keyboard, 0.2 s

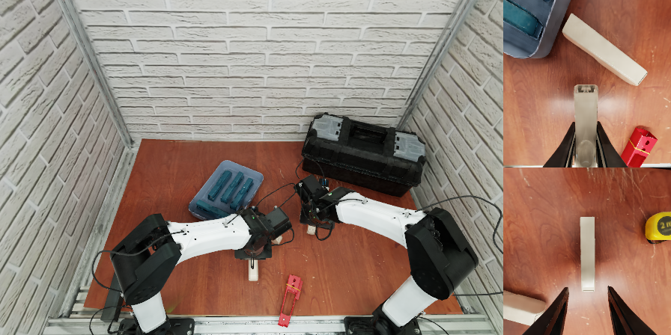R 214 797 454, 9 91 40, 97 0 -23, 52. L 13 808 346, 1 97 24, 100 -1 1, 25. Camera 877, 1 77 64, 100 -1 0

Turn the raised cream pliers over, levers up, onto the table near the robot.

L> x25
